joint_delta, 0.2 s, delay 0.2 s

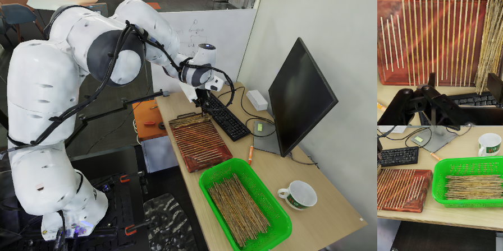R joints 20 27 9 -108 -8 136 29, 564 306 224, 3 0 -100, -6 100 0, 72. Camera 249 -327 875, 25 62 -74, 95 -31 6

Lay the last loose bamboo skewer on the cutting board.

R454359505460550388432516
